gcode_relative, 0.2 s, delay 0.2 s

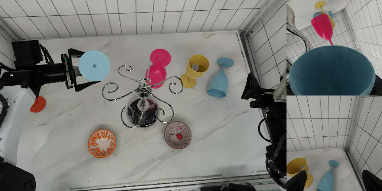R 357 -369 310, 97 -18 -19, -17 -98 5, 92. L 440 148 274, 16 -97 -18, 90 7 43, 79. Camera 162 26 802, 32 -5 -95, -8 -100 2

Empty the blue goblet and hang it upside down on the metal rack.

T2 G91 G1 X-7.9 Y-5.2 Z-14.5 A-0.4 B5.2 C-0.7 S73.1
